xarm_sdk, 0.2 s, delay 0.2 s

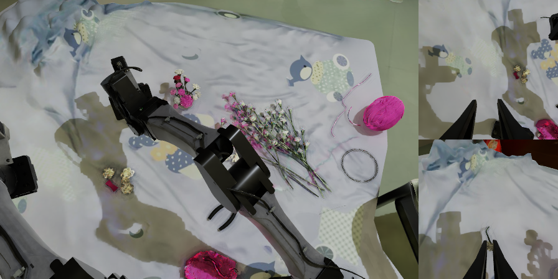R 523 205 58, 74 24 -63, 31 -95 -1, 11. L 239 383 202, 34 9 -94, 25 -97 0, 36. Camera -27 33 886, 43 -3 -90, -8 -100 0
right.set_servo_cartesian([522.7, 205.4, 57.5, -179.5, -50.8, 17.7])
right.set_gripper_position(104)
left.set_servo_cartesian([239.1, 383.3, 202.1, 179.9, -20.7, 14.4])
left.set_gripper_position(336)

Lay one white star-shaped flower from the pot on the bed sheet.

right.set_servo_cartesian([528.9, 208.7, 36.3, -179.9, -57.6, 17.2])
right.set_gripper_position(70)
left.set_servo_cartesian([239.1, 383.3, 202.3, 179.9, -20.8, 14.4])
left.set_gripper_position(340)
